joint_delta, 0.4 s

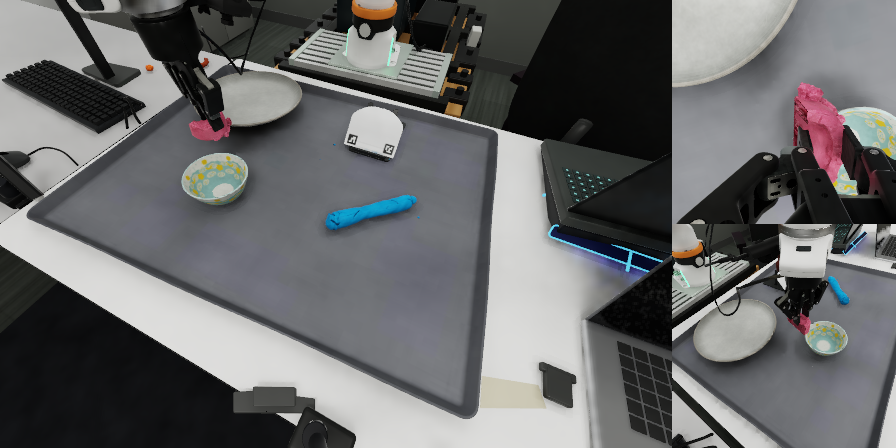R joints 31 28 -42 -109 25 126 -6, 610 -76 118, -3 5 -100, 32 95 3, 27. Camera 900 302 416, -51 -23 -83, -43 90 2

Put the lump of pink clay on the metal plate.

R567350425292496606639481
